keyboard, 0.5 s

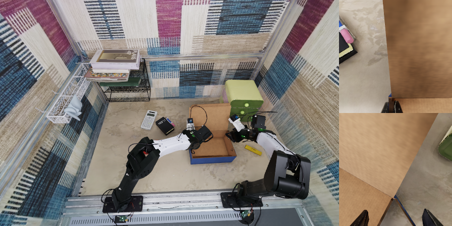R 360 781 467, -36 75 56, 86 3 52, 63. L 100 793 456, -4 74 67, 100 1 5, 5. Camera 883, -2 78 63, 100 3 0

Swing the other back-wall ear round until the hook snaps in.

R> a1 f12 L> x5
